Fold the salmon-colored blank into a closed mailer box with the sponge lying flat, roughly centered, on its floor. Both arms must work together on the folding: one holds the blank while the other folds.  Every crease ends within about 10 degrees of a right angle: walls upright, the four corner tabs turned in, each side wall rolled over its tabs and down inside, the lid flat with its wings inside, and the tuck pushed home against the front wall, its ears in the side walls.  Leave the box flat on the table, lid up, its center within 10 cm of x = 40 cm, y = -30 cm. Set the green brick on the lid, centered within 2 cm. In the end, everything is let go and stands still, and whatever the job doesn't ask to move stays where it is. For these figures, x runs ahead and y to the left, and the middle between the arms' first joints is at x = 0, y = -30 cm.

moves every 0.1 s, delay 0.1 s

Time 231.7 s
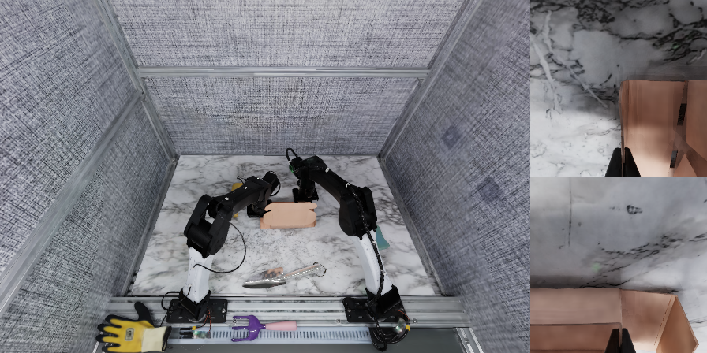C550 R541712378499599488600502506001 L494714369499599513600501504002

R501505498
R502505498
R502505498
R501505498
R501506497505500499499
R502508496511500500499
R502509495516500500499
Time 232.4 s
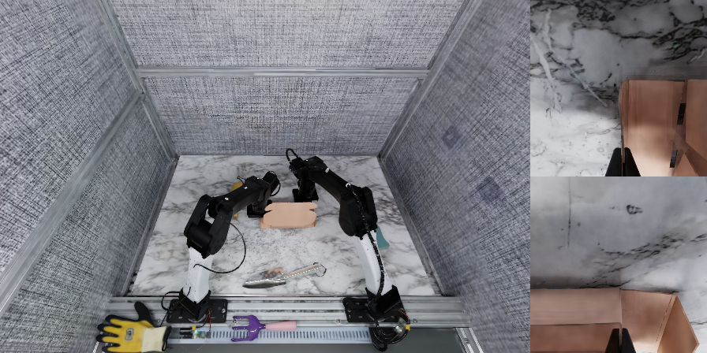C550 R541713378498600493600502506001 L494714369499599512600501504002

R501509496518500500499
R501510497518501499499
R501510497518501500499
R501509498512501499499
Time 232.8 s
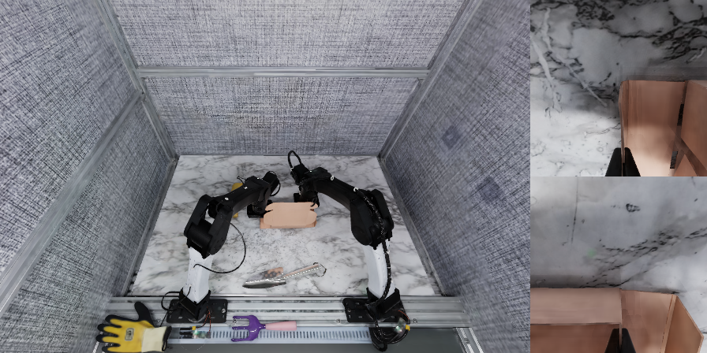C550 R542714377497599513600502507001 L494714369499599512600501504002

R501507499507501499499
R501506499502501499515
R502507498500500499515
R502505499500500499512
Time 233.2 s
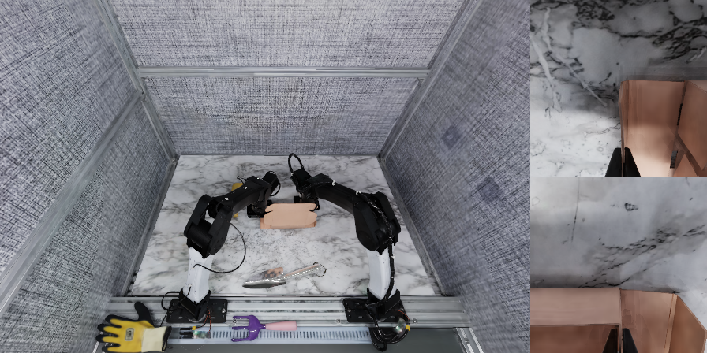C550 R542716375498599516600501506014 L494714369499599512600501504002

R499500503
R499498503
R499498503
R499498503
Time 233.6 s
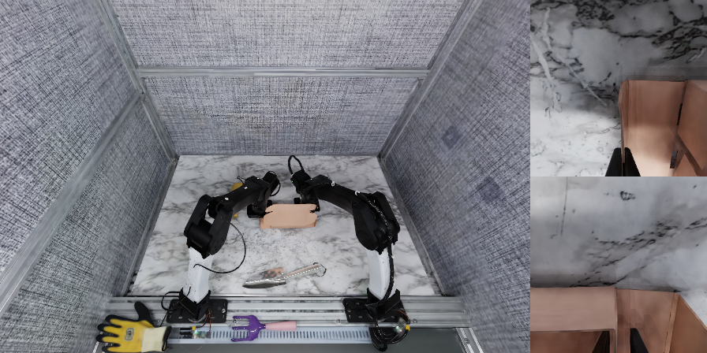C550 R542717375499599516600500506015 L494714369499599512600501504002

R499497503
R499497502
R499497501
R499497501
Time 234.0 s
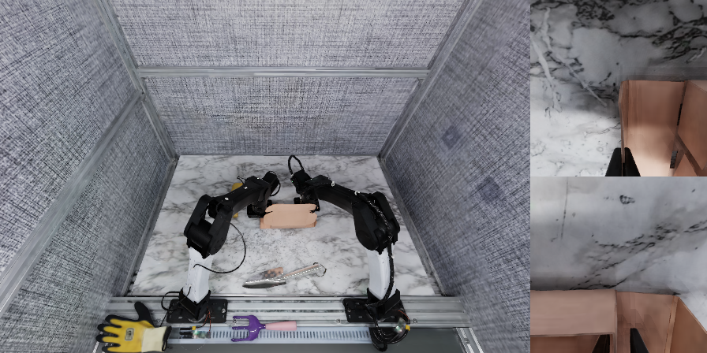C550 R542717375499599517600500506015 L494714369499599512600501504002

R499498501
R499498501
R499498501
R499498501
R499498500
R499498500
R499498500
R499498501
R499485502500500503500
R499472503500500506500
R499466503498500513500
R498463502497499520500
R503467499495499524507
R505471497494498526507
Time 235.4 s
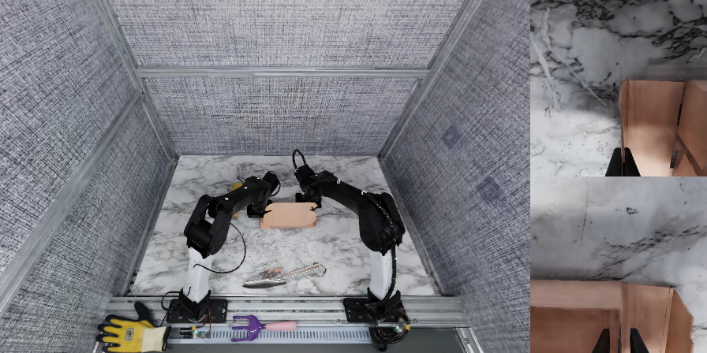C550 R543708377486598516599514504018 L494714369499599512600501504002

R506478492493496527519
R506484488493495527516
R506490488494495527522
R504493490495495527514
